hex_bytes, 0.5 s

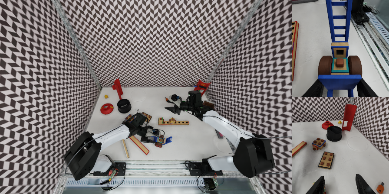R 148 584 400, -84 40 38, 34 -16 93, 52. L 58 702 207, 78 59 -20, -25 0 -97, 52. Camera 797, -1 78 63, 100 1 0

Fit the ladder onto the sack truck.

80A81A7CE7B87E08416CB74D8058837FF8017F5E11
